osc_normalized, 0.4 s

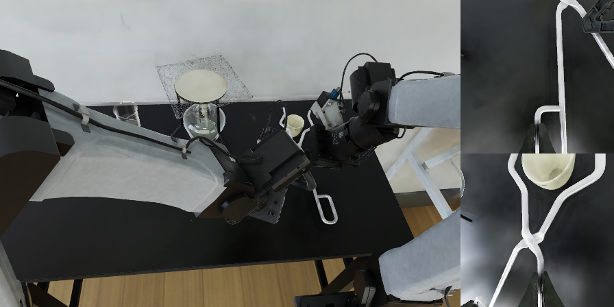R 289 -220 47, 29 36 -89, 2 -93 -37, 5. L 214 -111 47, 46 -32 -83, -46 -89 9, 5. Camera -79 1 569, 60 -10 -80, -10 -99 5

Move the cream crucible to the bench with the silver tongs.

[-0.054, -0.207, 0.152, 0.010, 0.002, -0.136, 1.00, -0.010, -0.178, 0.150, 0.014, -0.012, -0.087, 1.00]
